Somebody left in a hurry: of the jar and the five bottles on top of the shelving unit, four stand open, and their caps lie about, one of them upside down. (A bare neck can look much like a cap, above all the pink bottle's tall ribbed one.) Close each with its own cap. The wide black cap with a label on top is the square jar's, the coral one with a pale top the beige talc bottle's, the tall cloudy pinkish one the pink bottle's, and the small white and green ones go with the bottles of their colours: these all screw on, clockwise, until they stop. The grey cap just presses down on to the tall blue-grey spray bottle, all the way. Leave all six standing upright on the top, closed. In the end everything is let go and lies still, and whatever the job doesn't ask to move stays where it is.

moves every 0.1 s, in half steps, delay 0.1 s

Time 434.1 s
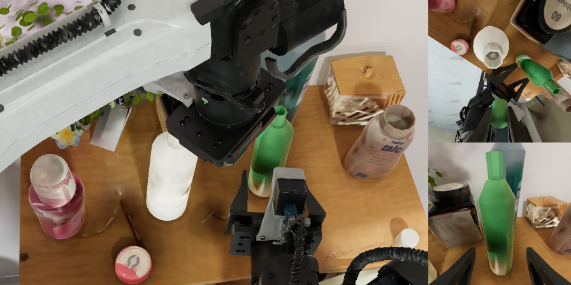C559 R532673344502505600600500498065 L514641330512599504562489578019

R492506541503496499500
R491506521
R490504508
R493504500
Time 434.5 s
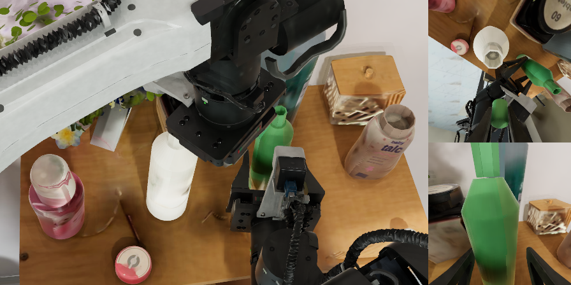C559 R532674350503503600600501497065 L514641330512599504562489578019

R493504500
R493504500
R493502500
R496502499
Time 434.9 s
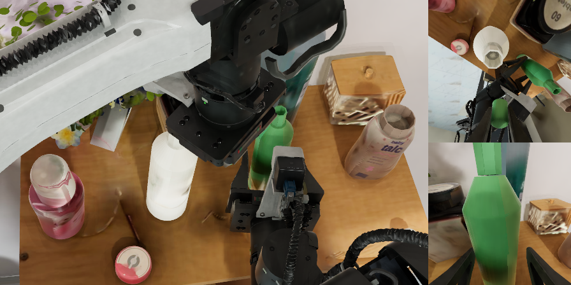C559 R532674350502503600600500498065 L514641330512599504562489578019

hold
hold
hold
hold
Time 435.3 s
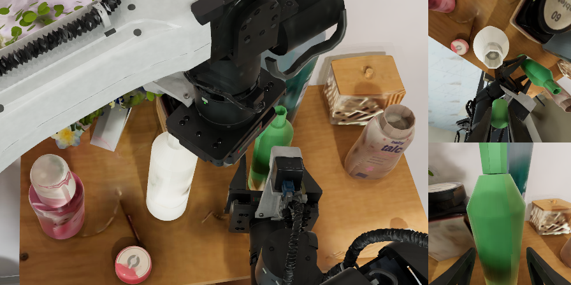C559 R531675350500503600600500500065 L514641330512599504561489578019

hold
R500500500500500500462
R500500500500500500462
R500500500500500500480
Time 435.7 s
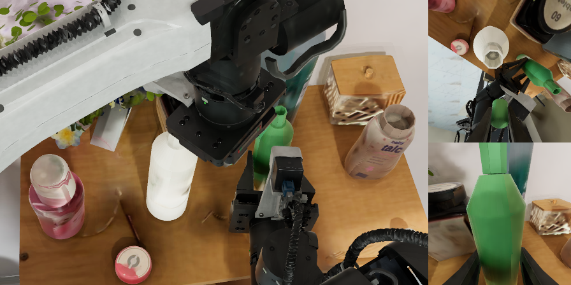C559 R531675350500503600600500500045 L514641330512599504562489578019

R501500498498500499485
R500500500500500500485
R500500500498500499485
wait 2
R501488491500506500490
R504474483500510500490
R481470456501510503490
R462468431501512503490
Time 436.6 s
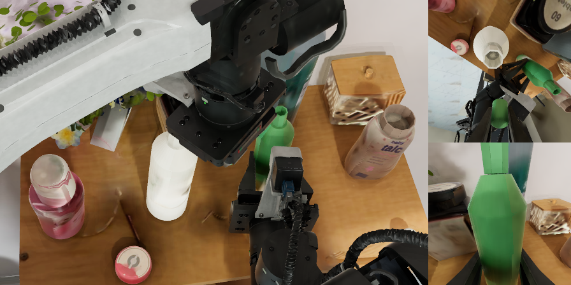C559 R531675350501504600600499499043 L514641330512599504562489578019

R437474417502508504490
R428478414506504506490
R441484430506504509490
R457490442506504509490
